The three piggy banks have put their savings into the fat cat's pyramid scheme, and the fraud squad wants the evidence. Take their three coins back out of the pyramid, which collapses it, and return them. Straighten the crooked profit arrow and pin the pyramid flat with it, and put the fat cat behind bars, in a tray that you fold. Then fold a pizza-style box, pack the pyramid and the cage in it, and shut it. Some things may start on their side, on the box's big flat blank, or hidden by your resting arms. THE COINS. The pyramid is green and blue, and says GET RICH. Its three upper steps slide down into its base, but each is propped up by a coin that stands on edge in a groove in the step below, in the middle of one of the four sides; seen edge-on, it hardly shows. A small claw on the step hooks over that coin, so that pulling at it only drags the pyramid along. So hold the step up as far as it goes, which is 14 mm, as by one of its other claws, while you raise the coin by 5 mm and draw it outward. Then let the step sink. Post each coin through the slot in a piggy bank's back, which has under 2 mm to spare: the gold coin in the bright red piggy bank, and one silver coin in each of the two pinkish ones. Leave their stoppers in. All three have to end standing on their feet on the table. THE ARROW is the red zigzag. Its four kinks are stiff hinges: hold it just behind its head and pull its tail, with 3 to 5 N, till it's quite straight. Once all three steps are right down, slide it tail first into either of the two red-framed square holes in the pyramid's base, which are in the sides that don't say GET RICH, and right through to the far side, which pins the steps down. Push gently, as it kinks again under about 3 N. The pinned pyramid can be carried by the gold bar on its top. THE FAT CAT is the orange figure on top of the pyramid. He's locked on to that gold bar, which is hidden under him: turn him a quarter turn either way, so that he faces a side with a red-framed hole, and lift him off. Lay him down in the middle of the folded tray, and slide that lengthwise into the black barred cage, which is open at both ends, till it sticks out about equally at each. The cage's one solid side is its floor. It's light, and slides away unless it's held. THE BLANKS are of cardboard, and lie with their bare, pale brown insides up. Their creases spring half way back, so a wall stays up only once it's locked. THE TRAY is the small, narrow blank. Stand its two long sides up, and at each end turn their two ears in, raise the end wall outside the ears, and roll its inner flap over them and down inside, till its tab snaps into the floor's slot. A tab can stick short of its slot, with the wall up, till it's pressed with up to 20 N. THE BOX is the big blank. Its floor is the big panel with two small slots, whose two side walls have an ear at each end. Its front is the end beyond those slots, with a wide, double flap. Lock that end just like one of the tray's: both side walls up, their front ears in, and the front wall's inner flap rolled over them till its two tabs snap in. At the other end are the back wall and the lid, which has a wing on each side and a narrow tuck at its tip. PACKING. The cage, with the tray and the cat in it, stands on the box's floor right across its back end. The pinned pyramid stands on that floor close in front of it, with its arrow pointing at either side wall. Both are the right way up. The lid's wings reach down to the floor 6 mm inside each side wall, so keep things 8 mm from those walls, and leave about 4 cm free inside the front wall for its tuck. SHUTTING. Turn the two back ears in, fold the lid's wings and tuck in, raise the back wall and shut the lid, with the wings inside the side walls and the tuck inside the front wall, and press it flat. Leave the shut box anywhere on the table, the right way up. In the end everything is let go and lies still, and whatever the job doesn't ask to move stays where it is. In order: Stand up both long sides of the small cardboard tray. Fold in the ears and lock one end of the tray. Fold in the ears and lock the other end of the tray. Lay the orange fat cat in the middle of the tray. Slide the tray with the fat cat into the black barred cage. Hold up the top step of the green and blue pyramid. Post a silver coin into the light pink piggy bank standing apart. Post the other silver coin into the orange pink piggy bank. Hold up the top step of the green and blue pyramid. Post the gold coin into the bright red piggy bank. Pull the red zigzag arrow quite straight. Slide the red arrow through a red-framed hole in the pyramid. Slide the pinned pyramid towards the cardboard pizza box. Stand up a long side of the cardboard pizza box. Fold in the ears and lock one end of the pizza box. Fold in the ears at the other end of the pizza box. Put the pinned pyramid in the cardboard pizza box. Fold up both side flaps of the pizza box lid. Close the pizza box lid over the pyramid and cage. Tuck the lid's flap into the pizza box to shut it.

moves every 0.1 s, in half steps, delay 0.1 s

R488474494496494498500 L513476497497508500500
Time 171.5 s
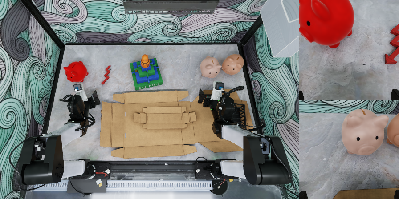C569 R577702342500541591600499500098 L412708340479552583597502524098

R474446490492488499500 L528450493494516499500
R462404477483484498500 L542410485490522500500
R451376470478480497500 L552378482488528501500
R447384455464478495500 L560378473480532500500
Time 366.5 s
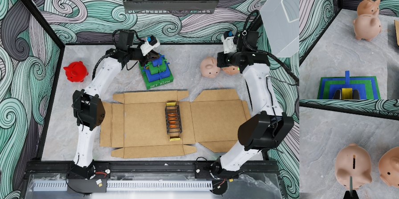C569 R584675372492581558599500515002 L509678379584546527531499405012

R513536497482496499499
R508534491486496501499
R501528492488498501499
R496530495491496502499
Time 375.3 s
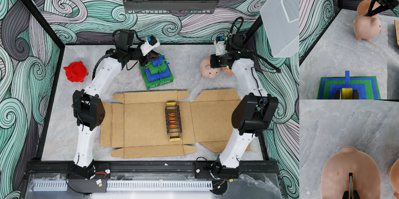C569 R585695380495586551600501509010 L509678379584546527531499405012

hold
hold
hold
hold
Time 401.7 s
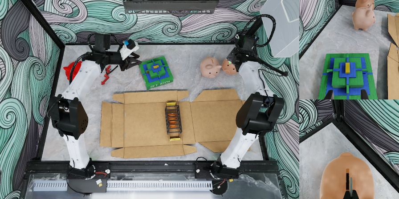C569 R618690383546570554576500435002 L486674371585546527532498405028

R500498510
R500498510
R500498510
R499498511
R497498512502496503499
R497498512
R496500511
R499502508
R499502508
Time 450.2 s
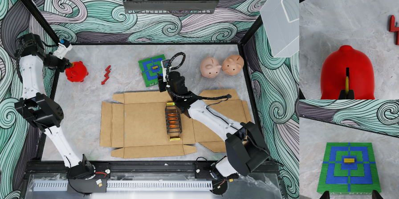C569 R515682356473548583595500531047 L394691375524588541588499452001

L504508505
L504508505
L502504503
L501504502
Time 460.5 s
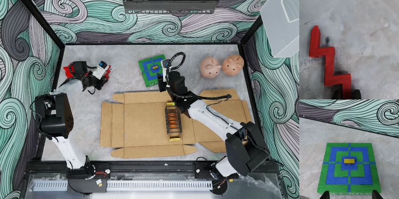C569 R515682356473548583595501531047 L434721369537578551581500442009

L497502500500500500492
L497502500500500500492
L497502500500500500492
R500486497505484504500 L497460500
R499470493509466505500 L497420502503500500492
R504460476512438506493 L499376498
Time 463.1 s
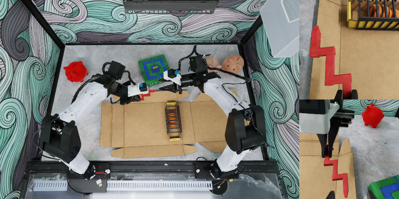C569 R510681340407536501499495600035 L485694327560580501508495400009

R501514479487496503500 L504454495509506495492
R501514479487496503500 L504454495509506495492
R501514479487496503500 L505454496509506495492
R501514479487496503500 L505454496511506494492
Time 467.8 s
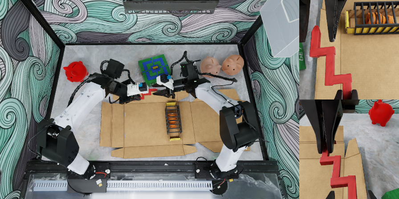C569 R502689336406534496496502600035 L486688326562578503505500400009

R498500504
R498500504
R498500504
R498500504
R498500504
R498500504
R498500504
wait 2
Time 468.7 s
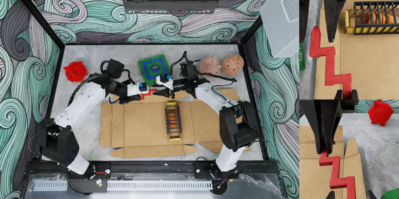C569 R502689337406535497497501600035 L486688326562578503505500400009

hold
hold
hold
R501498502503500500465
R501498502503500500465
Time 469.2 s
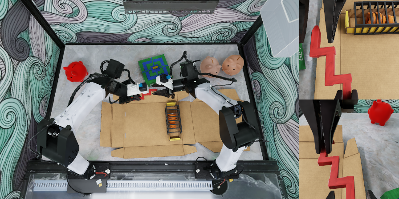C569 R502689337406535497497501600014 L486688326562578503505500400009

R501498502503500500486
R500498500501500502492
R500498500501500502492
R500498500501500502492
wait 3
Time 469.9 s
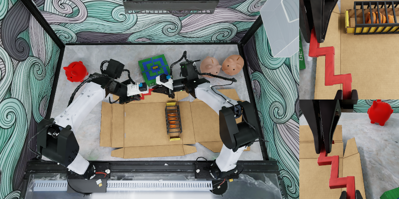C569 R502689337406535497497501600009 L486688326562578503505500400009

hold
L482502494
L464502490497498500492
R500496500 L449504489
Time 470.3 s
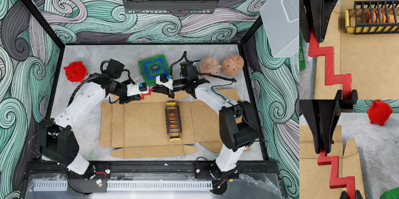C569 R502689337406535497498501600009 L485688326562578503504500400009

R499492498 L433500489
R500488497 L426500499
R500488497 L427502507
R500486497 L430502511
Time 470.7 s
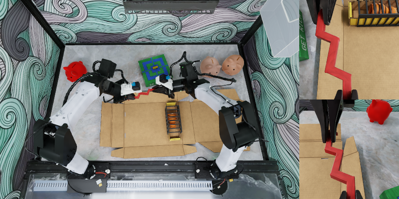C569 R502690337407536498498500600009 L476689329563577504506500400009

R500484497502498503492 L434504519497502502492
R500484497 L442502527
R500486497 L448500531
R503484498 L457500526
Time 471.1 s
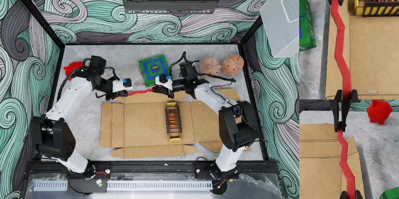C569 R501690337407536498498500600009 L469689333563577504506501400009

R503482498 L462498522
R504482499 L462498510
R507482499 L457498500
R506488501 L452496494
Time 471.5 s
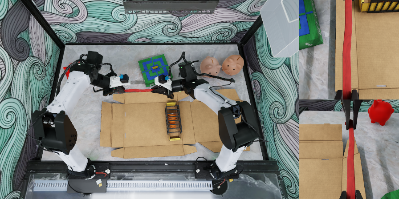C569 R500690336407536497497500600009 L466689337563577503503501400009

R508492501500500503492 L445496495497496502492
R511492504 L450496498497496502492
R516494505 L457496500497494502492
R519496505 L460496501496492505492
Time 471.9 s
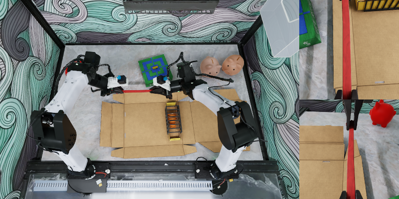C569 R499689336406535496495499600009 L464689336564576501500501400009

R521496507 L463494501496492505492
R521496507 L476494501496492505492
R521496507 L490494500496492505492
R521496507 L501494502496492505492
R521498507 L512494503496492505492
R518498504 L510494503496492505514
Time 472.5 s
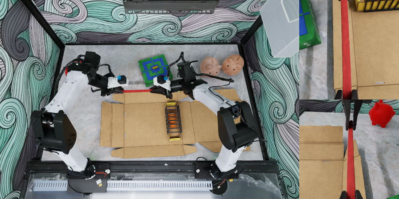C569 R500689337406535497497499600009 L466689336565576501501501400009

R509498498 L501494504498492504507
R499498493 L494494505499492506520
R494498489 L494494505499492506512
R494498489 L499494506499494498510
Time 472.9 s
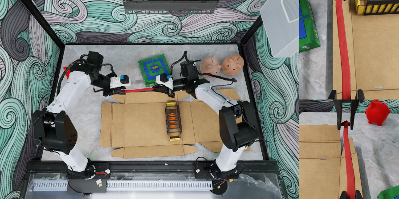C569 R502689338406535499499500600009 L467689336565576501502500400029

R494498489 L505494506501494492500
R494498489 L516494505501496482500
R494498489 L524494502499496473500
R494498489 L527494499498498471500
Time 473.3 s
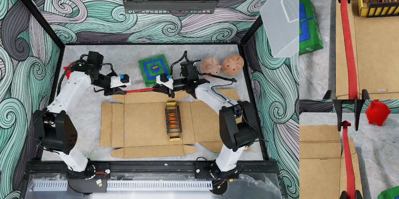C569 R502689338406534499498500600009 L469689337568573503503501400031

R494498489 L523490500499498476500
R494498492 L520488500500498477500
R498498494 L520490500497498477500
R499498496 L520492497497498477500
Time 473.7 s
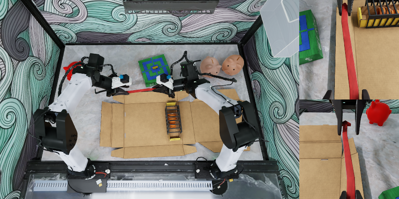C569 R502689337406534498498500600009 L472689337575566503502501400031

R498498497 L517490499497498480500
R496498495 L514492499496498482505
R496498495 L514492499498498484505
R498496497 L510494497496498488500
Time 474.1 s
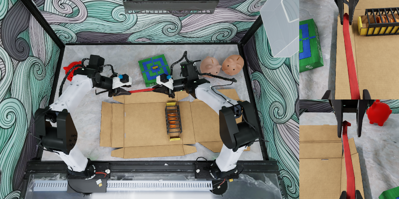C569 R502689337406534498498500600009 L475688337580560503503502400035

R498496497 L506496495495498491500
R498496497 L504494495495498494500
R498496497 L502496493495498496500
R498496497 L502498493495498496500
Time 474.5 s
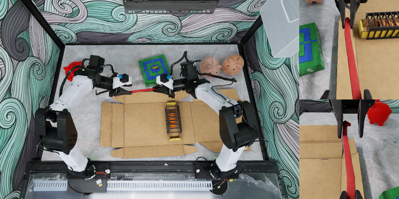C569 R502689337406534498498500600009 L475688338581558504503502400036

R498496497 L502498493495498496500
R498496497 L501498492495498496500
R498496497 L501498492495500496500
R498496497 L501498492495500496500
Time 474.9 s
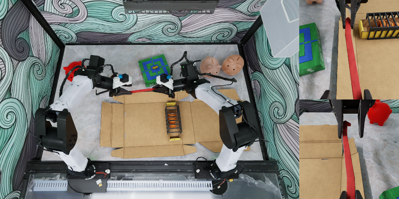C569 R502689337406535498498501600009 L475688338582558504503502400036

R499496498 L501498492495500496500
R499496498 L501496492495500496500
R499496498 L499498493495498496500
R497496500 L499498493495498496500
R497496500 L499498493495500496500
R497496500 L501498492495500496500
R497496500 L499498493495498496500
R497496500 L499498493495498496500
R497496500 L499498493
R497496500 L499498493
R499496498 L499498493
R499496498 L501496494
R499496498 L500494497
R499496498 L499494498
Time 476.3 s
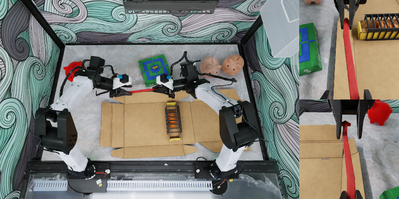C569 R502689337406535498498501600009 L476689337582557503504499400036

R499496498 L497494500
R499496498 L497494500
L498494501
L500496500
L500494500
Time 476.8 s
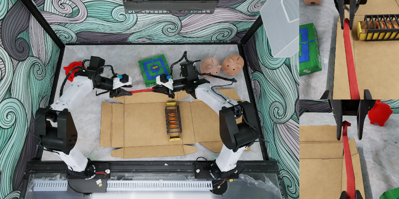C569 R502689337406534497497500600009 L476689337582556502504499400036

L498494501
L497496500
L497496500501500502464
L497496500501500502464
L498494501501500502484
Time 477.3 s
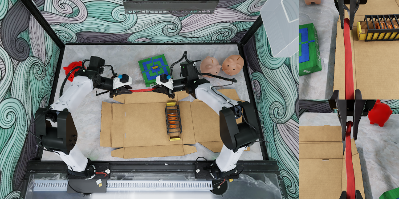C569 R502689337406534497497500600009 L476689337583556502504499400009

L498494501501500502492
L498494501501500502492
L498494501501500502492
L498494501
L498494501
L500494503
L500494503
R500502503500500500514 L498494504
R500502503500500500509 L497494502
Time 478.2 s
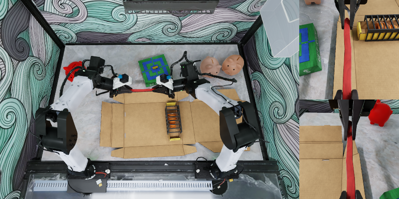C569 R502689337406534497497500600010 L476689337583556502504499400009

R500502503499500498507 L498494504
R500502503 L500494503
R500502503 L500494503
L498494504
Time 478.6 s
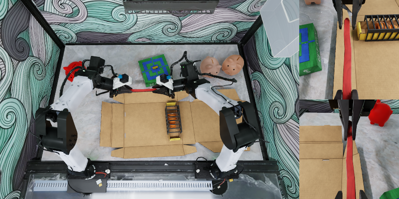C569 R502689337406534497497500600018 L476689337583556502504499400009

L498494504
R500500503500500500516 L500494503
R500500503500500500516 L500494503
R498498504503500500509 L497494502
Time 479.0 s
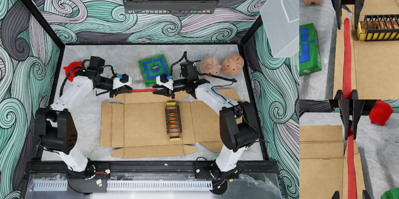C569 R502689336406535497497501600033 L476689337583556502504499400009

R498498504 L498494504
R498498504 L500494503
R498500504 L500494503
R498500504 L474492502
R498498504 L448488502
R499498508503516500500 L414490504
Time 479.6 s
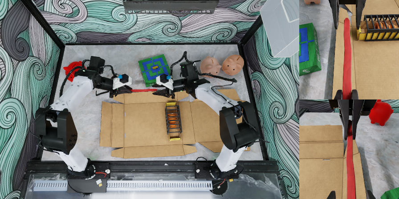C569 R502689336406535497497501600033 L474689336582557502503498400009

R498496514504530502500 L389492510504498499492
R497504522502558503500 L391508526504494499492
R495502539504580505500 L405528538502492499492
R496496556506596508500 L427544562500486497492
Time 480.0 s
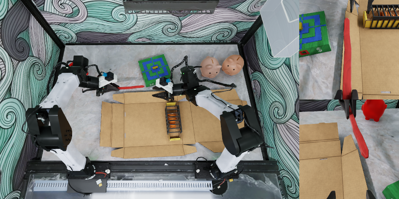C569 R502693334408537513515503599033 L456690341582557508511500401009

R497484571509606511500 L438550584502480499492
R506476579511614514500 L443552595503476498492
R514472580512618516500 L444552604504472499492
R523470576512610516500 L460556592504476499492
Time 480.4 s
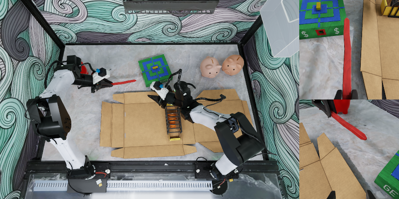C569 R497697338423539551555500583033 L447699353581557516521498402009

R534472570512602516500 L475562575504480499492
R540480560510584513500 L496570554504486499492
R541490549507568512500 L512576541503492500492
R534496540505548509500 L526566530
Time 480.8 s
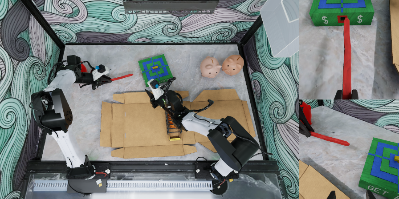C569 R498695342443535575579499561033 L445708361580556523528499404009

R526494533506532508500 L537556525
R517488528506522508500 L540538519
R510488523506514508500 L536524520
R506490518506512508500 L522520516
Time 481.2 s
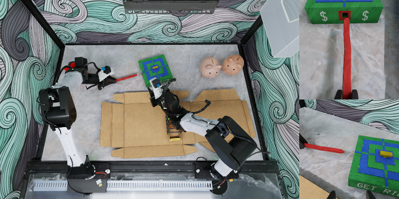C569 R501695345453535581587499550033 L452714364581554523528499404009

R505492516505510506500 L513522513498494504492
R505492516505510506500 L503524508498494504492
R504492515505510506500 L498524504496496505492
R504492515505508506500 L497522502498496507492
